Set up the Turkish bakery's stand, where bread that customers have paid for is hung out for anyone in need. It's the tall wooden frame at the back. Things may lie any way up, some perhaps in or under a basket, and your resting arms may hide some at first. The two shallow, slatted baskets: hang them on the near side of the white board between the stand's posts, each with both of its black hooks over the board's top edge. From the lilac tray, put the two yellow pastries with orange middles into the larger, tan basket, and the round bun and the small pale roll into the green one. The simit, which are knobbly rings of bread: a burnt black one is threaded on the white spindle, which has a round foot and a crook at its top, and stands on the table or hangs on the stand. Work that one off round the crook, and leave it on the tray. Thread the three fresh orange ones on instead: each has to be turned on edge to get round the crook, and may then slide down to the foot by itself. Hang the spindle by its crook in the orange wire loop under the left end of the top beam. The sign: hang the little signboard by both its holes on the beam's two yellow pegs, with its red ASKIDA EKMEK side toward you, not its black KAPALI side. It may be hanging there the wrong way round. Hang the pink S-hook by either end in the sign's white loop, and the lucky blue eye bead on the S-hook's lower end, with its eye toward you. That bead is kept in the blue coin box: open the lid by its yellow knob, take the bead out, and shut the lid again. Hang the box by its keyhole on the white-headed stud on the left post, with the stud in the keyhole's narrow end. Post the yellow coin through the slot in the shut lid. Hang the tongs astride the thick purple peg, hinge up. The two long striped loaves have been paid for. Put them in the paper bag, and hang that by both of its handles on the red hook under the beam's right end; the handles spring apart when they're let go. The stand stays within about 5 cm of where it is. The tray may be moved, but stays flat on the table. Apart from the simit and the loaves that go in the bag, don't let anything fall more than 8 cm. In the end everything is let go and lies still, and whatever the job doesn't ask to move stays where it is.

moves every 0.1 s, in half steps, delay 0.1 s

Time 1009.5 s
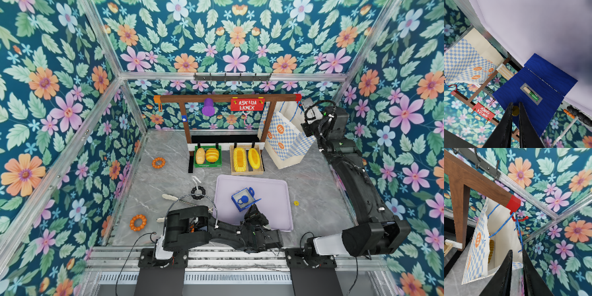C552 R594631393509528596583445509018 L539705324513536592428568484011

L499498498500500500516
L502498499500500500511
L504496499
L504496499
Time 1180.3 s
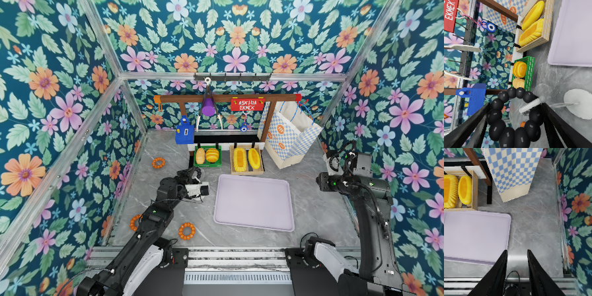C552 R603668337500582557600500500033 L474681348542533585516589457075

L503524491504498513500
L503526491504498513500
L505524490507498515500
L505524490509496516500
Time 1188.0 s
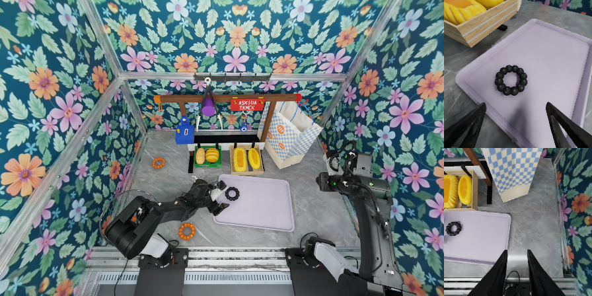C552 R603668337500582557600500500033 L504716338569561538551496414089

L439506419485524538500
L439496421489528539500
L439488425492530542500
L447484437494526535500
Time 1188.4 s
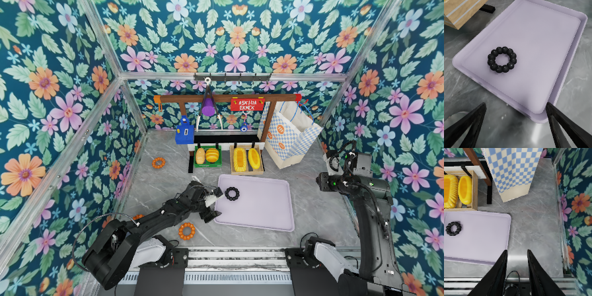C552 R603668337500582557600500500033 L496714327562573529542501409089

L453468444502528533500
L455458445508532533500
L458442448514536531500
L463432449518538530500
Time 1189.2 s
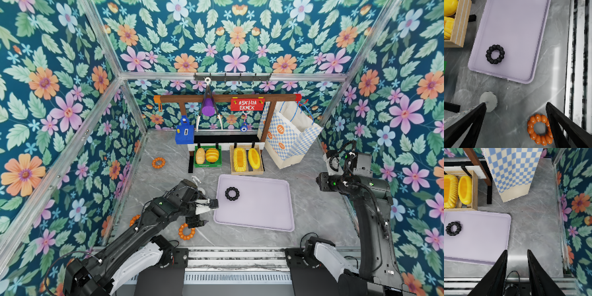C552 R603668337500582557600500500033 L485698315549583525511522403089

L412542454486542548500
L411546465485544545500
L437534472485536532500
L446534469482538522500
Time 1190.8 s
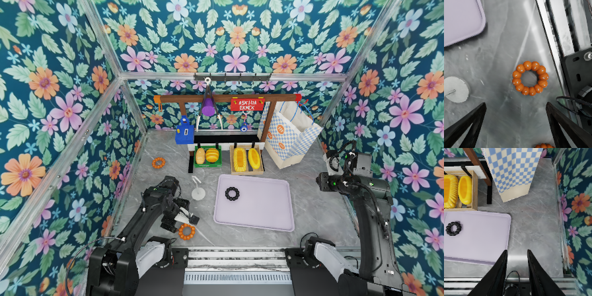C552 R603668337500582557600500500033 L460713310525597498463507407089

L503500457479508492500
L506498458479506494500
L506498458479504494500
L508498458479502494500
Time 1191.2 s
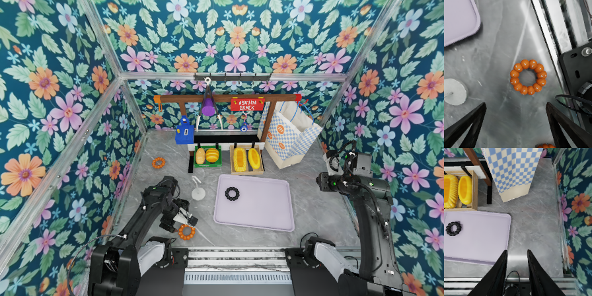C552 R603668337500582557600500500033 L460714309525597496460506409089

L508498458479502494500
L505498463482502495500
L503500470486502496500
L502500479489500499500
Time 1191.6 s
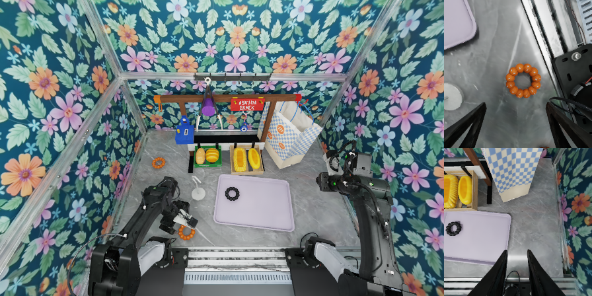C552 R603668337500582557600500500033 L460713306527596491459503409089

L500500487494500500500
L500500494
hold
hold
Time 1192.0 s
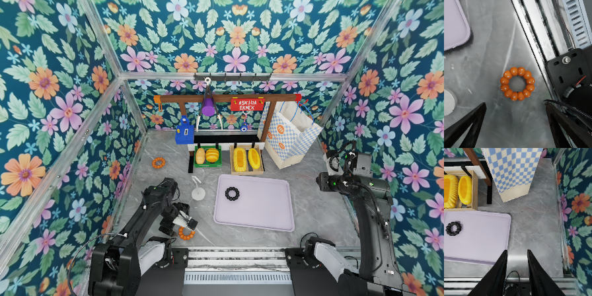C552 R603668337500582557600500500033 L460713304527595487459499409089

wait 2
L503508501499498498500
L506516498498498494500
L508522500498500492500
L508516506500500492500
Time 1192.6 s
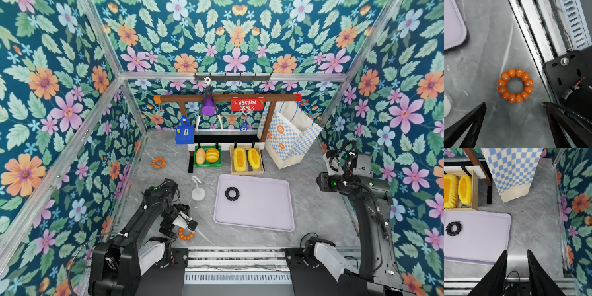C552 R603668337500582557600500500033 L461715303528595485459497409089

L506508511505500494500
L504502513507500496500
L503502510506502498500
L503500510506502498500
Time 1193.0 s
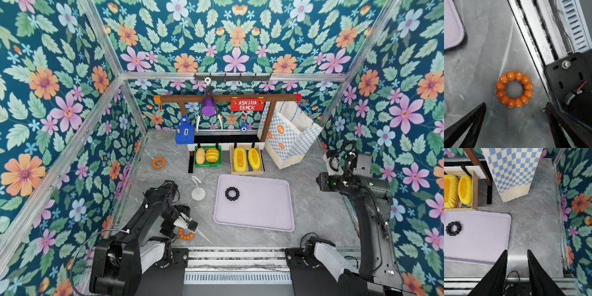C552 R603668337500582557600500500033 L461716302530594484460497409089

L501500510
L502500508
L502500506
hold
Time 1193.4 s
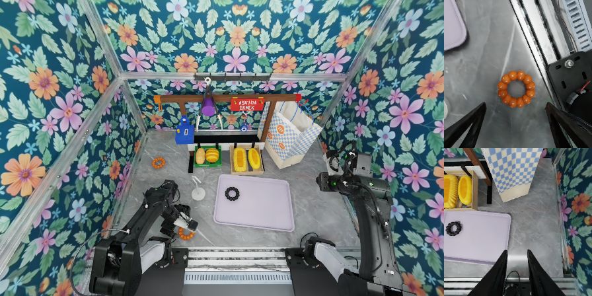C552 R603668337500582557600500500033 L462716303531594485459499409089

hold
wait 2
L502502499
L506506500499500496500
L509508501
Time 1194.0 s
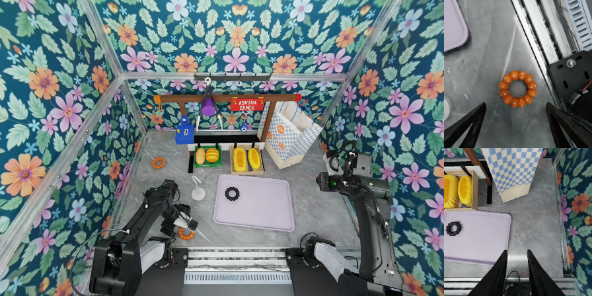C552 R603668337500582557600500500033 L462717304531594486459500409089

L511510501496500495500
L511512503
L511514501
L511514501496498495500
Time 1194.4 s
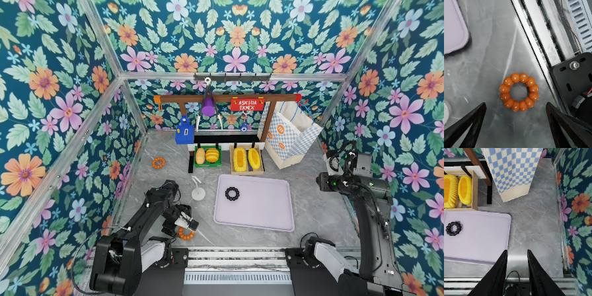C552 R603668337500582557600500500033 L463718304533593485458500409089

L508514500496496495500
L508516498496496493500
L507518496496496493500
L505518494496496493500
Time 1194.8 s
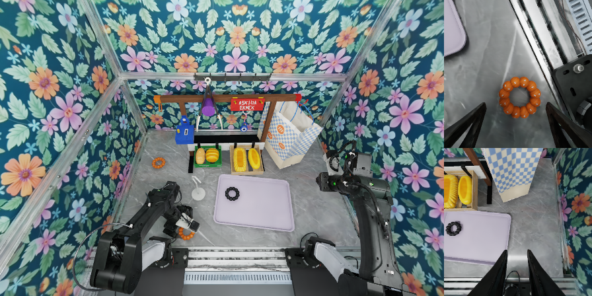C552 R603668337500582557600500500033 L464720303535592484458500409089

L505518494496498493500
L503518497496500493500
L504516499496500493500
L504514499498500492500
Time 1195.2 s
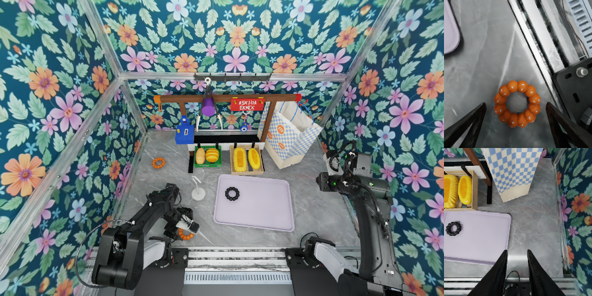C552 R603668337500582557600500500033 L465723302538591482459499409089

L504514499498500492500
L503514497498500492500
L504514499498500494500
L504514499498500494500
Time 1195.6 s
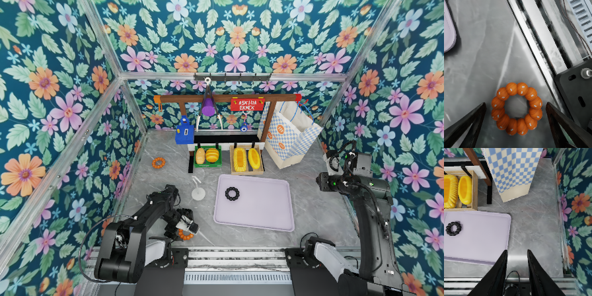C552 R603668337500582557600500500033 L465725302541589481459499409089

L504514499498500494500
L502510499496500495500
L502506499
L502502499499498496495
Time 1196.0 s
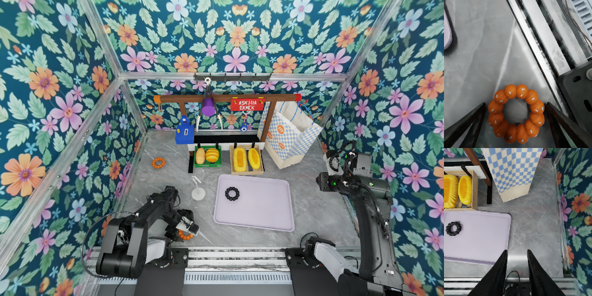C552 R603668337500582557600500500033 L465727302543588480458500409089

L500502500499498498495
L499502498497498499492
L499500498497500499492
L501500497497500499492
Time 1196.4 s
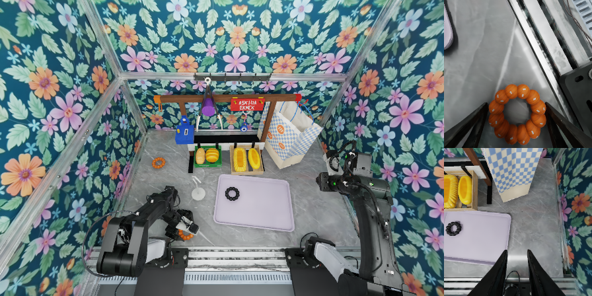C552 R603668337500582557600500500033 L465727302543588481458500409081

L501500497498500501492
L501500497498500501492
L499500498498500501492
L499500498498498501495
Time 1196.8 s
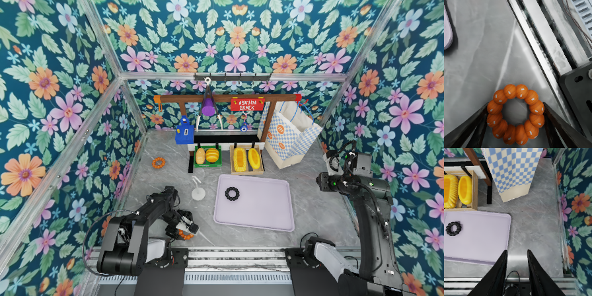C552 R603668337500582557600500500033 L465727302544588480458500409075

L499500498498500501495
L499500498498500501506
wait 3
L503490501
L508482504
L512470511
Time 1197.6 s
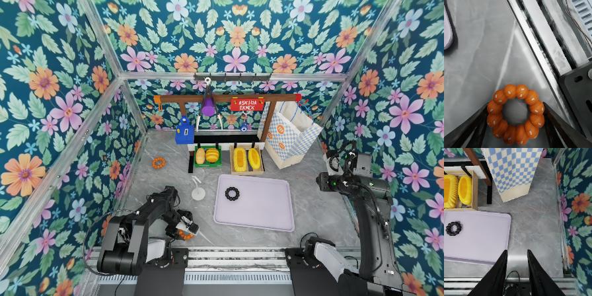C552 R603668337500582557600500500033 L465727302544588479458499409075

L514460519
L523434533506496500500
L531414538509492501500
L540404548519486509500
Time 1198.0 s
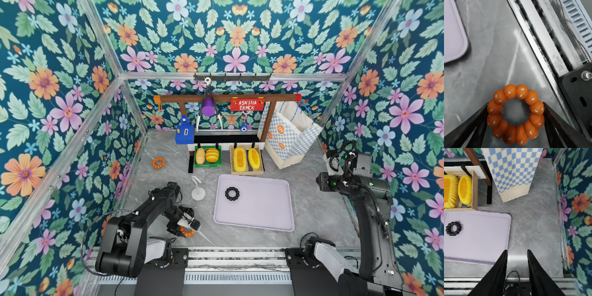C552 R603668337500582557600500500033 L468721305543588480457500410075

L543406549525476513500
L538420547531470519500
L528430554537462524500
L522436562541458525500
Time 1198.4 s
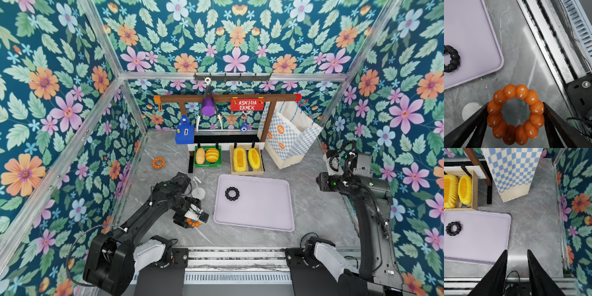C552 R603668337500582557600500500033 L476707310540591493460511409075

L520434576548456525500
L520430584551454524500
L524424591557454522500
L524422595561454521500
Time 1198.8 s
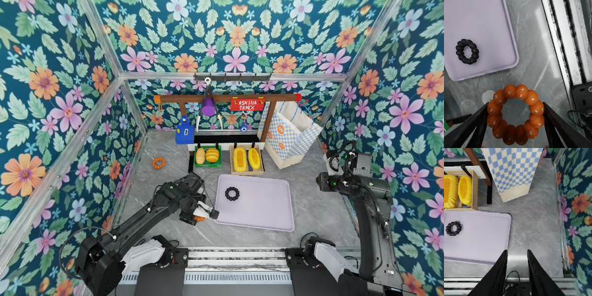C552 R603668337500582557600500500033 L481700315527596511468520407075

L524422595563454520500
L519424595563456520500
L514426592563458520500
L506434586562462524500
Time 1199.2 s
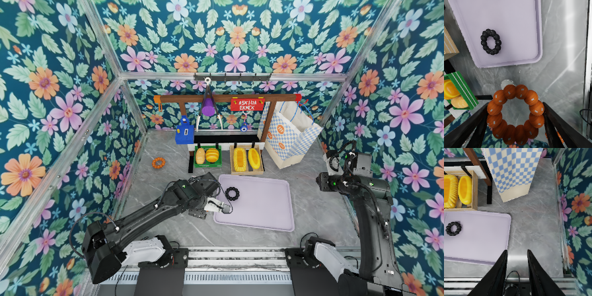C552 R603668337500582557600500500033 L487693323511594533475535410075

L497440578561466527500
L489452571558470532500
L481458567557472534500
L478462564556476537500
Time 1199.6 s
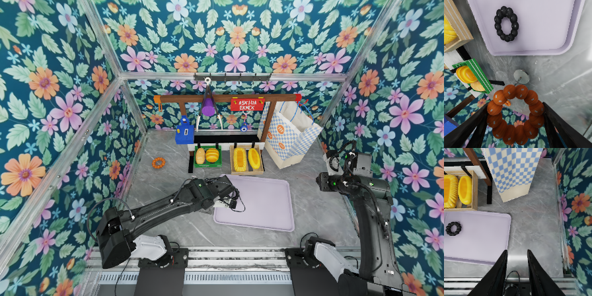C552 R603668337500582557600500500033 L488691330491586550475546415075

L477464562556480537500
L485460551548484525500
L485458547546486521500
L489458543544488520500
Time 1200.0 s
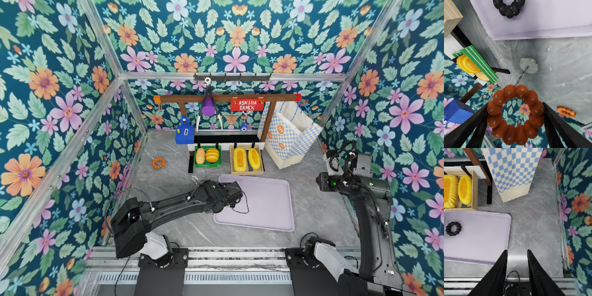C552 R603668337500582557600500500033 L485693334471575560469552420075

L490462543545488522500
L492464542543490524500
L492462540543492524500
L492460540543492524500
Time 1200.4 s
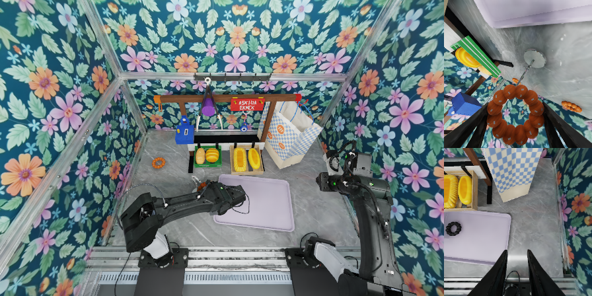C552 R603668337500582557600500500033 L483694337460565565465554424075

L496458535541494516500
L499456532535496510500
L502454527530500503500
L505454523527500500500
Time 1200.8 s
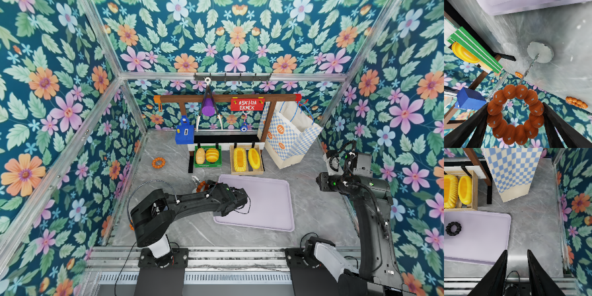C552 R603668337500582557600500500033 L482695339452556567462556426075

L505458522527500500500
L505458522525500499500
L503464518523502499500
L502472514517502501500
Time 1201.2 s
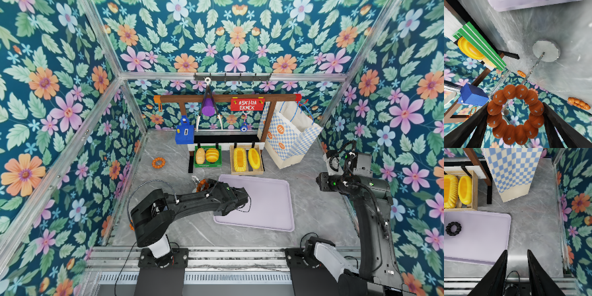C552 R603668337500582557600500500033 L482692340452553570462560429075

L501478510513502502500
L500484506510502499500
L501490504
L501494502
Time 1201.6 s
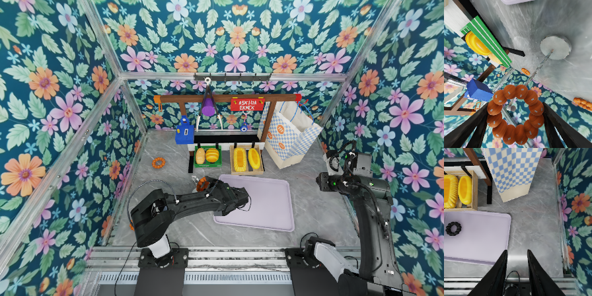C552 R603668337500582557600500500033 L483690342452548573461563433075

hold
hold
L499504498
L499504498
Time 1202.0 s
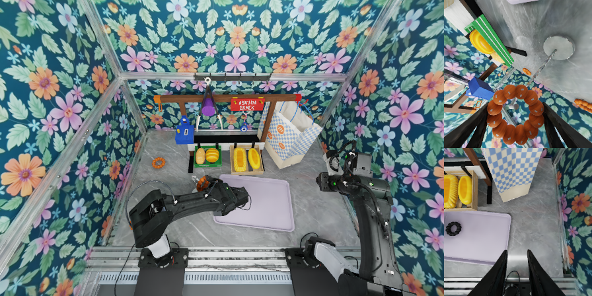C552 R603668337500582557600500500033 L483689342453547574462565434075

L497504499
L497504499
L497504499
L497504497
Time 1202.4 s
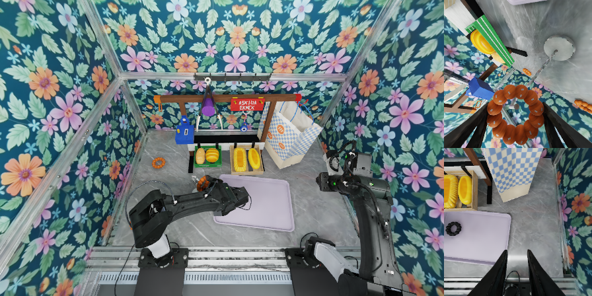C552 R603668337500582557600500500033 L483689342453547575462565435075

L497506497
L497504499
hold
hold
hold
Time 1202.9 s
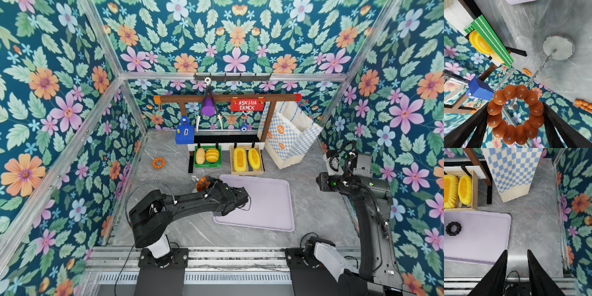C552 R603668337500582557600500500033 L483689342453547574461565434075

L497502505
L495500510499498496500
L490498514
L485498513
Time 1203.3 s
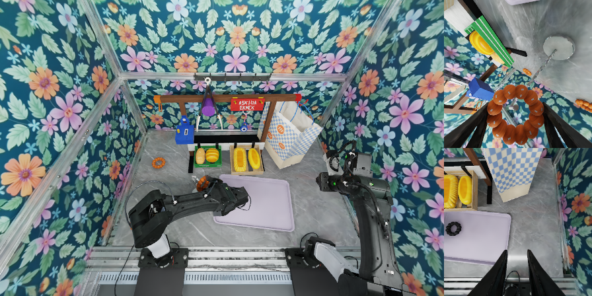C552 R603668337500582557600500500033 L483689342453548575461565434075

L485500513
L487500512
L489502512497500497500
L489500512496500495500
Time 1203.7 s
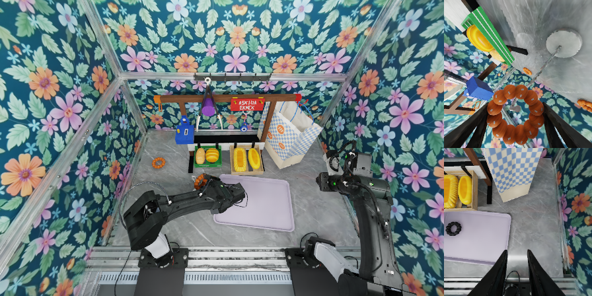C552 R603668337500582557600500500033 L480688344453548574462565434075

L490502509493500492500
L492504509491500490500
L496506508488502489500
L498506507488502487500
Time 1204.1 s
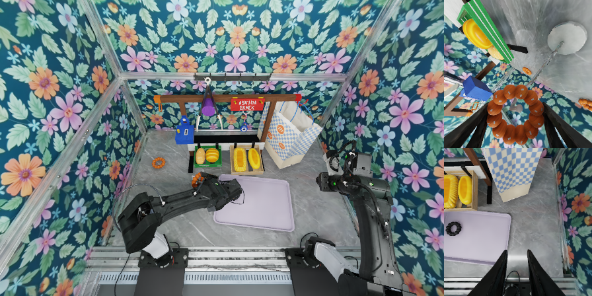C552 R603668337500582557600500500033 L477687345453550573463564433075

L498506507487502485500
L498506507489502485500
L498506507489502485500
L500506506489502485500
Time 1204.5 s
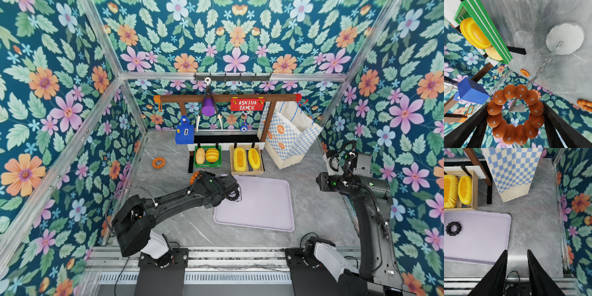C552 R603668337500582557600500500033 L475686346456556571466563430075

L502506508487502485500
L502506508486502483500
L505506509488502483500
L507502508490502480500
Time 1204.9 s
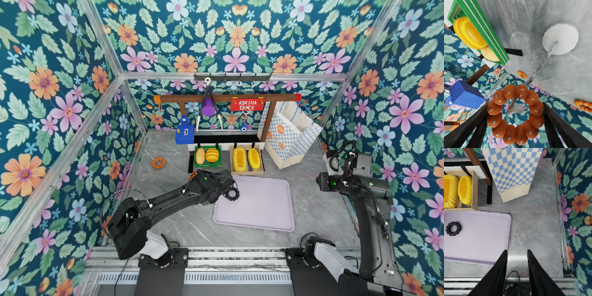C552 R603668337500582557600500500033 L473687347458562567469560426075

L509500510491504478500
L511500509491504478500
L514498510491502478500
L516500510491502480500
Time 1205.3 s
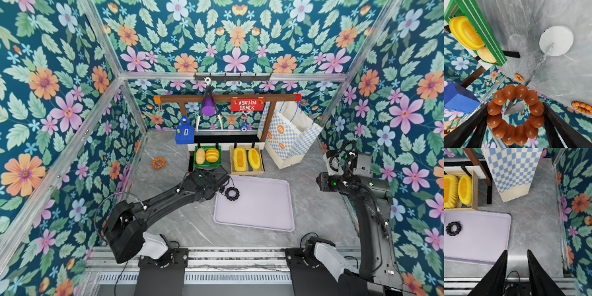C552 R603668337500582557600500500033 L472687347462567563473558423075

L516500512491502480500
L514496512493502477500
L517492514493502477500
L517490514494504475500
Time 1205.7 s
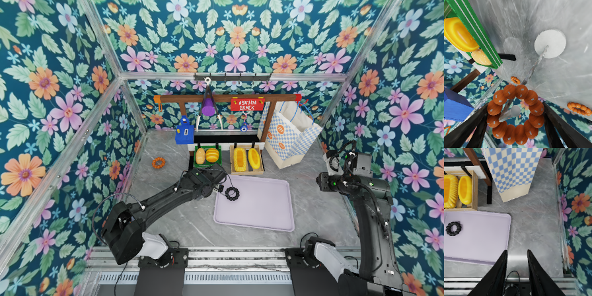C552 R603668337500582557600500500033 L471689347465573559476554419075

L519490515495504477500
L519490513495504477500
L519490515495504477500
L520488517495504477500
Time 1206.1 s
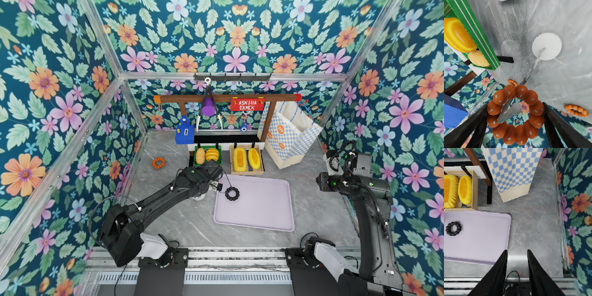C552 R603668337500582557600500500033 L470689347470578555480551417075

L520488517496504474500
L521488514496504474500
L523490514496504474500
L525490513496504474500
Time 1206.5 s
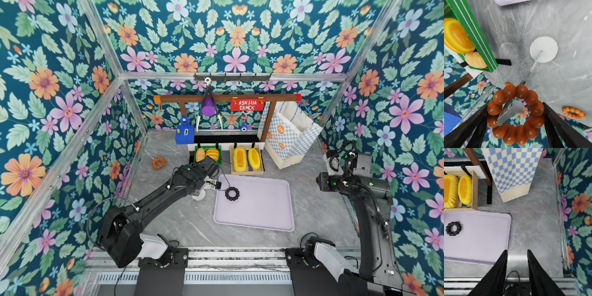C552 R603668337500582557600500500033 L469690347475582551483549414075

L526490515494504475500
L524490516495504477500
L524488516497504476500
L523492512495504477500
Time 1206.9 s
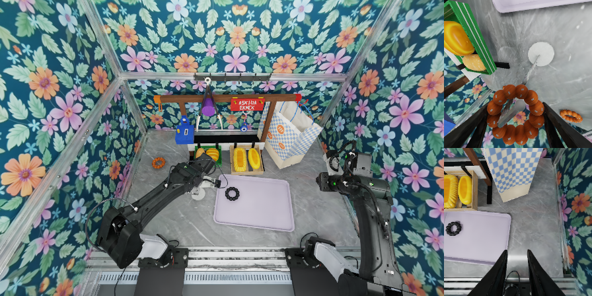C552 R603668337500582557600500500033 L470690348480586548487546412075

L523492512495504477500
L521490514495504477500
L521488514495504477500
L521490514495504477500
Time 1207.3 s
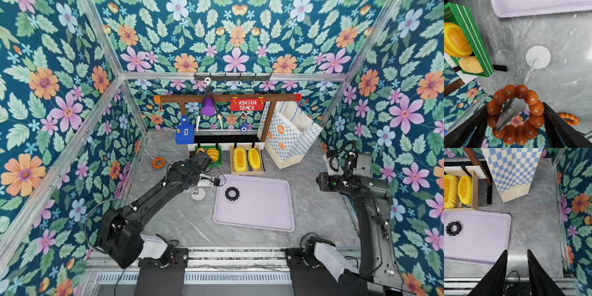C552 R603668337500582557600500500033 L469691348486589544490543410075

L523492512495504477500
L523492512493504477500
L524492511493504477500
L523492512493504477500
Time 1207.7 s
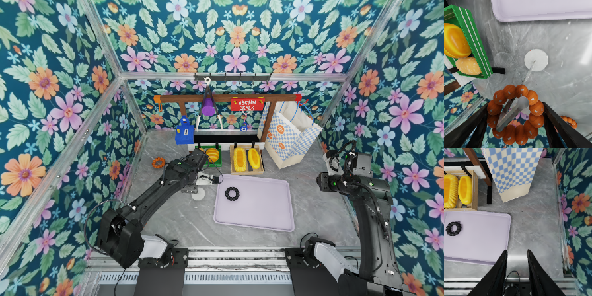C552 R603668337500582557600500500033 L469691348491591540494540409075

L524496511493504477500
L523498512493504477500
L524498511493506477500
L525498513491506478500
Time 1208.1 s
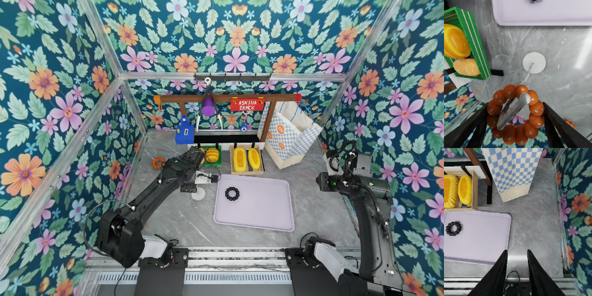C552 R603668337500582557600500500033 L469691348497593537497537407075

L525498513491506478500
L525498513491506478500
L524498511493504477500
L524496511493504477500
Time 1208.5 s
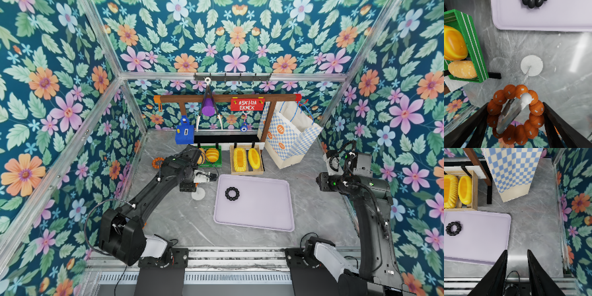C552 R603668337500582557600500500033 L469692348502595533499533405075

L524496511492504475500
L523498512490506476500
L525496513490506476500
L527496512490506476500
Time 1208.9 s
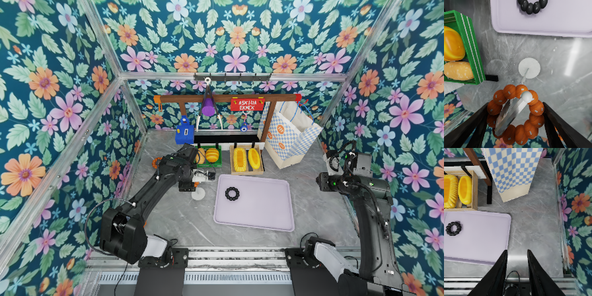C552 R603668337500582557600500500033 L469693348508596528502528404075

L527496512492506475500
L524498511492506475500
L524498511492506475500
L526498511492506473500
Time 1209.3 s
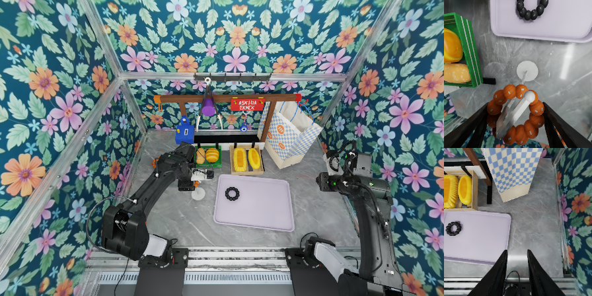C552 R603668337500582557600500500033 L469694348514596524503524403075

L526498511490506474500
L526498511492506473500
L526496511492506473500
L528496508492504473500
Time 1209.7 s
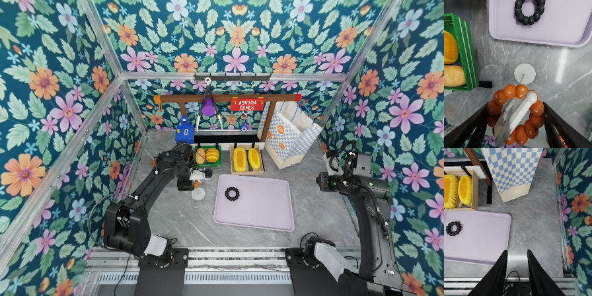C552 R603668337500582557600500500033 L469695348520596520505519402075

L526498509491504471500
L526498509489504472500
L526498511491506471500
L529498512491506471500
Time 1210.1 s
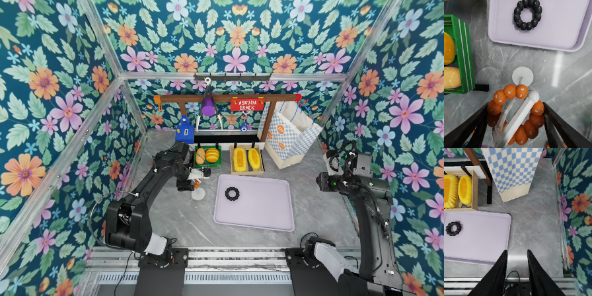C552 R603668337500582557600500500033 L469696348527595515507514401075

L529500514493506473500
L529504514495506472500
L528500514499506475500
L524502511498504480500
